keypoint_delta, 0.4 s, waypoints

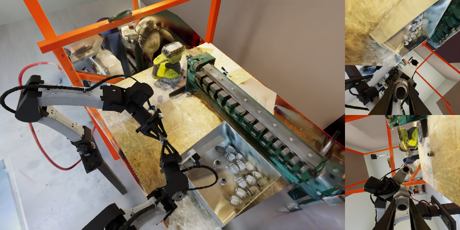R -21 671 316, -25 1 97, -17 98 -6, 25. L -34 670 350, 68 53 -51, 70 -68 22, 25. Camera 875, 1 83 56, 100 -1 0

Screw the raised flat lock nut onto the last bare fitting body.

R500500500505482501496517499 L500500499482516495518482506
